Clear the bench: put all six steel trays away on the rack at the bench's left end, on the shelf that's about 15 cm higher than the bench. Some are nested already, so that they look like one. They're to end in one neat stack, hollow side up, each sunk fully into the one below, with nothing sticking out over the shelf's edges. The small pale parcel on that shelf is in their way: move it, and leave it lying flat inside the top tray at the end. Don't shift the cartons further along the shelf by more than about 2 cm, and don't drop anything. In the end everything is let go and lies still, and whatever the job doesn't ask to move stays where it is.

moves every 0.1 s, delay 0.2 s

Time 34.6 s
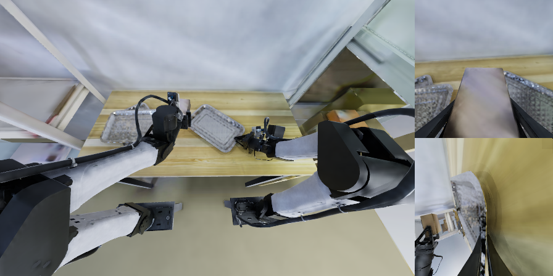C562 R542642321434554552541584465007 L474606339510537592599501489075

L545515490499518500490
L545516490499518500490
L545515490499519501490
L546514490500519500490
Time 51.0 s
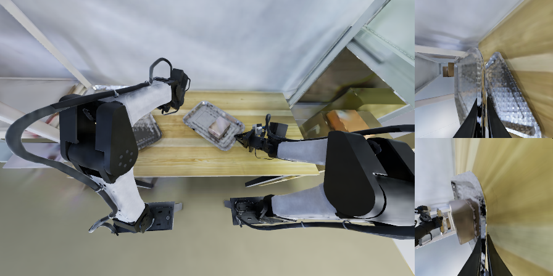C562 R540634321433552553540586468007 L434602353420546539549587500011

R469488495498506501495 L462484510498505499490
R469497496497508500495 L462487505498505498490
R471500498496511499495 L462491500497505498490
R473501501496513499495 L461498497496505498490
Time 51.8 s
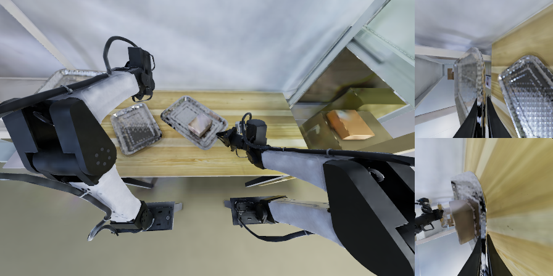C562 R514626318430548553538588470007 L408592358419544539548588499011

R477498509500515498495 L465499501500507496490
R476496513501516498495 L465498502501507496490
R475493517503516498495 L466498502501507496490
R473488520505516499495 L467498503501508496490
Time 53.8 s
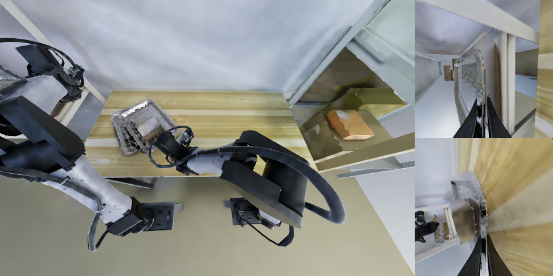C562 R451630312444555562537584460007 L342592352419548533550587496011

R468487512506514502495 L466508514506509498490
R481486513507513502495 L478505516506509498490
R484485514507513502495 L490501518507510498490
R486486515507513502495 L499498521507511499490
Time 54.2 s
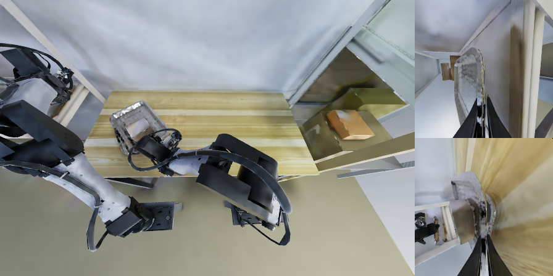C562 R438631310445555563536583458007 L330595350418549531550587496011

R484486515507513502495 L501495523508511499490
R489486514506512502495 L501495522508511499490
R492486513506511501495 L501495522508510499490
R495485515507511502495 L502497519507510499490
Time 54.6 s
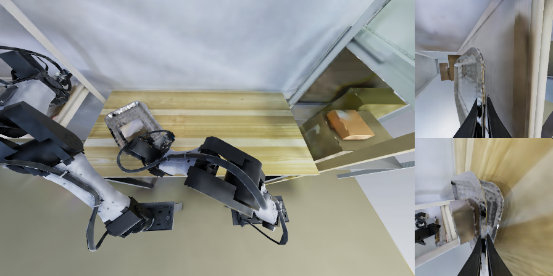C562 R431632310446555563535583457007 L328596350418549531550586495011

R495485515507511502495 L502500515505508498490
R496485514507511501495 L503503511503507497490
R496486514507511501495 L502505507502505497490
R496485514507511501495 L502504504501503498490
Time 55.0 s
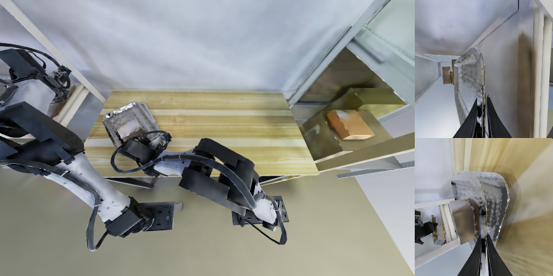C562 R427632309446556563535583456007 L328594354420547537549587497011

R496486514507511501495
R499485514507511501495
R502485515507511502495 L499499499
R505485515507511501495 L499499498
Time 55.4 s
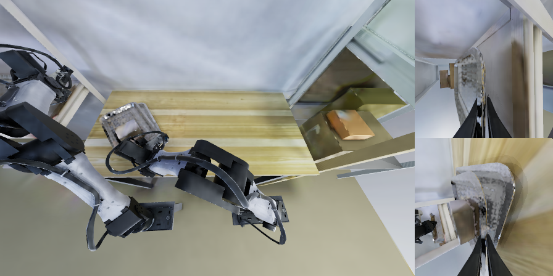C562 R424632309447556563535583456007 L329595356422548541551586496011

R505485516508511501495 L499499498
R505485516508511501495 L500499499
R505485515508510501495
R506486514507510501495
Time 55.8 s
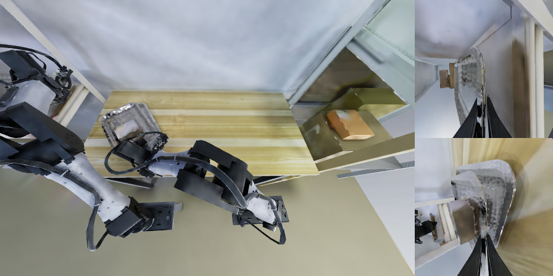C562 R423632309447556563534583455007 L328595355422548541551586497011

R506489512506508500495
R506491510505507500495
R506495507503505500495
R504498504502503500495
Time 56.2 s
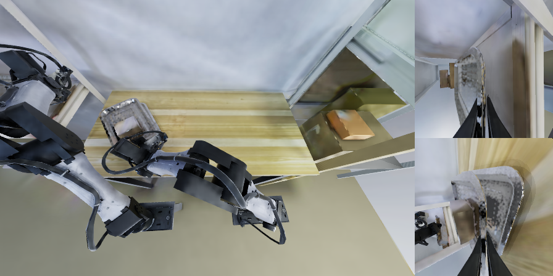C562 R424630311450553568531585457007 L328595355422548541551586497011

R503499502
hold
R501502500
R501502499
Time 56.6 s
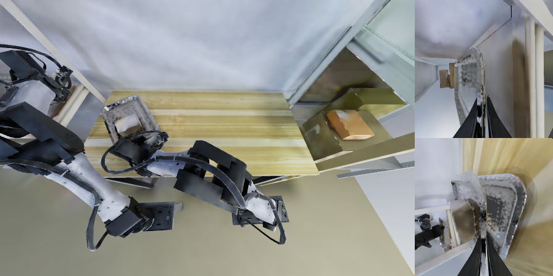C562 R424628313452551571529586458007 L328595355422548541551586497011

R501502499
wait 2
R501502499
R501502499
R501502499
R501507498499500498495 L501506499
R501512497498501498495 L500512498500500498490
R501517497498502497495 L500517498
R502521496497502497495 L501520497499500497490
R501521497497501497495 L501522497499500497490
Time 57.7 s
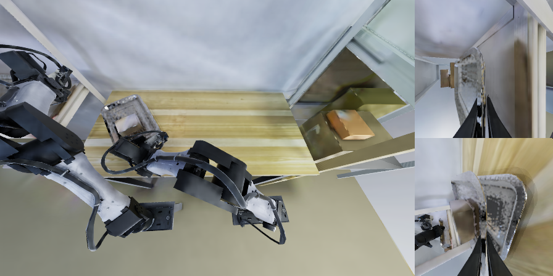C562 R425629313452551571529586458007 L328595355422547541551586498011

R500517498497501497495 L500522497499501496490
R500514499497501498495 L500518498499501497490
R499513500498501498495 L500514498
R497508500 L499514498
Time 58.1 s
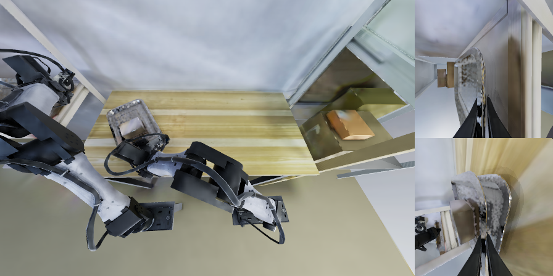C562 R426634312455555570531584455007 L328598355422548540552585498011

R496504500 L500514497498501497490
R496500501 L500513498498501497517
R495498501 L499513498498501498517
R495498501 L500513498498501497513
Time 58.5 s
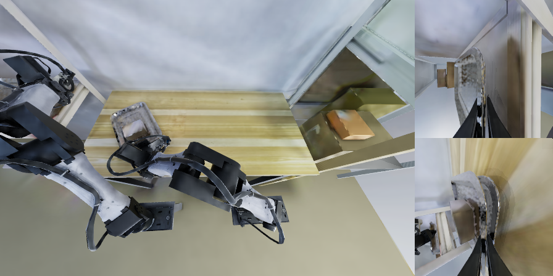C562 R426638311456556570533583454007 L328598355422548541552586499012

R495498501 L501515498499501496500
R496498501 L501515498499501496500
R498499500 L502515498499501496500
R499500499500500500514 L502512499499500497500
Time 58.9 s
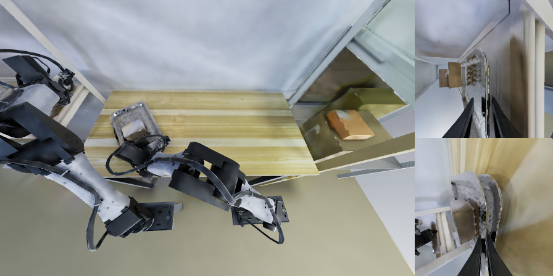C562 R425637312456556570532583454007 L328598355422547541550586498027

R500501499500500500513 L502508500
R500502499500500500509 L502505501
R502505499 L501504502
R502505499 L501504502
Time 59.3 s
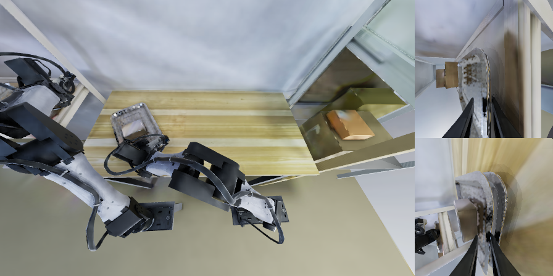C562 R425636312455555570531583454018 L328600354423549540552585497027

R502505499 L501504502
R502505499 L507503502
R502505499 L513502502
R506505494 L519501502
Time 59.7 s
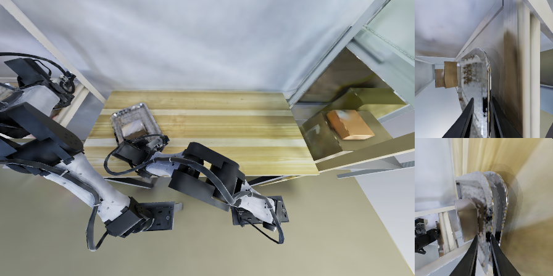C562 R424636312455555570530583454018 L328601354423549540553585497027

R509505490 L522499500
R513506485 L527496501
R514502484 L529494503
R517500481498499497512 L532485504
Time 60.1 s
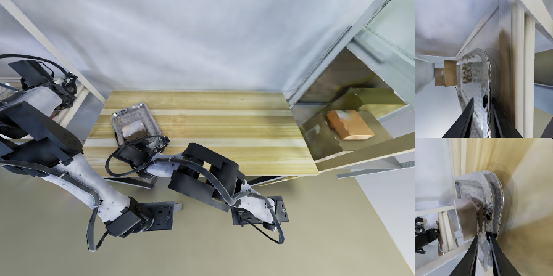C562 R425637311455554571530584455018 L330601353422549539553585498027

R518499480498499498512 L535477504
R523492482498499498506 L539472502500502499507
R526480486 L540468500501501500507
R530465492500499500500 L543474497501502500500
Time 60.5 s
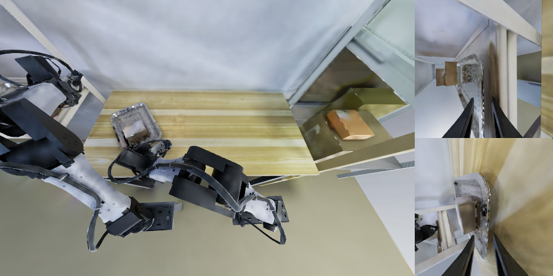C562 R429638306456556570532583454030 L338598354423550539554584497028

R534458495501498499500 L546484495500503500500
R539463499501496495500 L546495493499504499500
R542470502501494491500 L544498494499505500500
R534481503500494491500 L534499495499503500500
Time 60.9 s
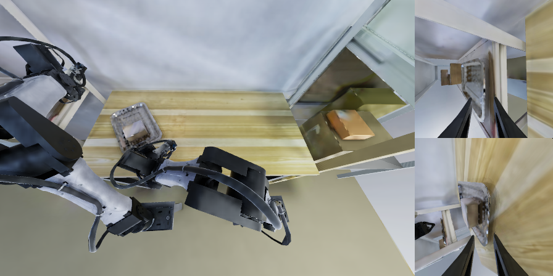C562 R436629302455555570532583455030 L351590353424550542554584496033

R536483506499494490500 L533499493499504500500
R538483505499493488500 L535500491499505500500
R534485504499494490500 L531501492499505500500
R534480504500493492500 L533501491499507500500
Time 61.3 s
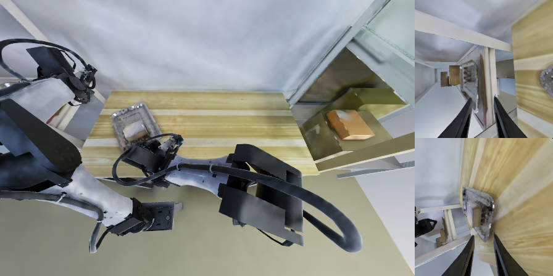C562 R446622303458559569541580457030 L361591351427551545554584493033

R538481503499492489500 L535505488499508499500
R534487502499493490500 L531506490498508499500
R534484503499492491500 L532508489499510499500
R539486501499491489500 L534511487499513499500
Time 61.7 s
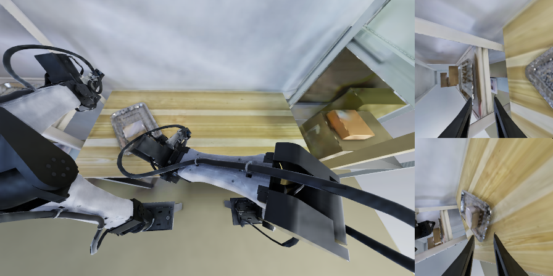C562 R456615305460562567550576459030 L370592346429551548554584491033

R534491501499493490500 L530512488497512499500
R535488501499492490540 L532512488497513499500
R539490500498491488540 L534514486497515499500
R533493500499493490540 L530513489497513499500
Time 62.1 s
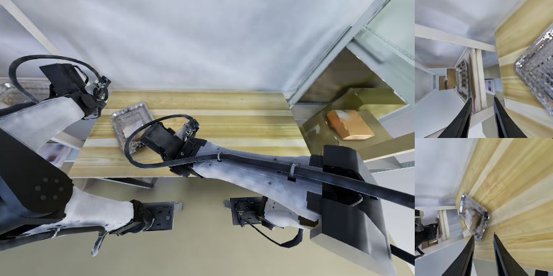C562 R465609306462565566558572462040 L376594341433551554554583488033

R534490500500492491523 L532513489497514499500
R539493498499491488511 L535516487497516499500
R534497499498493490500 L530515489497513499500
R534493499499492490500 L532514488497514499500
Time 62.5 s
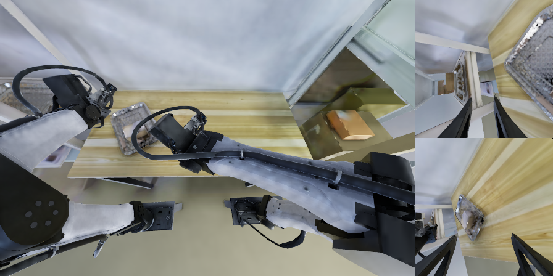C562 R475604307465569564567566466091 L383597335439552560553583482033

R539496497498491487500 L535516486498516498500
R546493499498490486500 L540521480497518498500
R547490500499489486500 L542520480497519498500
R546491499500488486500 L542522480497519498500
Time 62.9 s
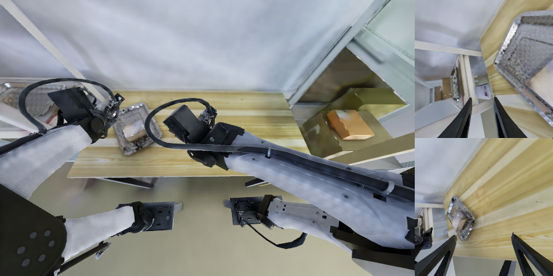C562 R486601308471573562576557469091 L391601329446553566552582476033

R544491498500488486500 L543522480497520498500
R544492498499488486500 L543522480497520498500
R545492498499488485500 L544522480497520499500
R544490499499487486500 L544522480498520499500
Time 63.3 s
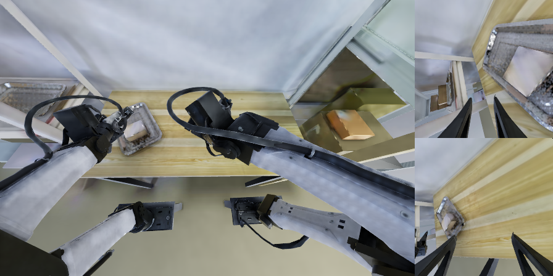C562 R501597309478577560586545475091 L401606321458555572550581468033

R542486499500487487500 L543523479497520498500
R540483500501487487500 L542523478497520498500
R539481500501486488500 L543523478497520498500
R540481500501486488500 L544525476496520498500
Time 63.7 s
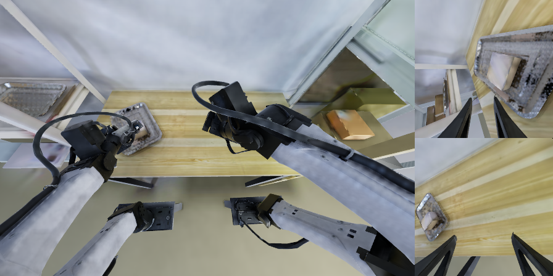C562 R517595310487582556594529480091 L411611313470555578545580461033

R539482500501486488500 L543526477496519498500
R525485499501488492500 L533520484497515498500
R521487498501489493500 L529518487497514498500
R520488497501490493500 L526518487496513498500
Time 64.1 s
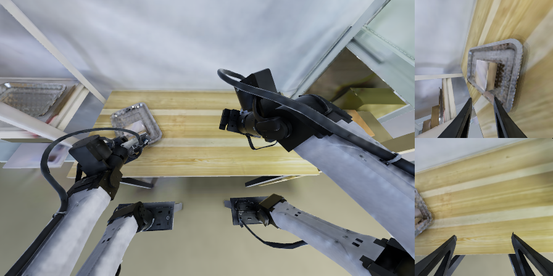C562 R530591311493583555598515489091 L421616306482556581540579454033

R522488497501492494500 L526519486496512499500
R517488497501493496500 L523516489496511499500
R514490497500493497500 L517514492497508499500
R512491496500494498500 L513512495497506499500
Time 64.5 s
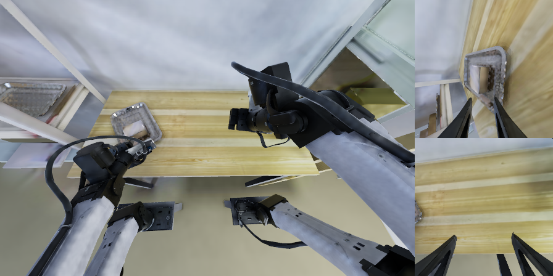C562 R537589312497583555600507495091 L426618302489556582537579451033

R511491496500495498500 L511512496496506499500
R509491496500495499500 L510511497497505499500
R509491496501496499500 L510510497497505499500
R509492496501496499500 L509511496496505499500
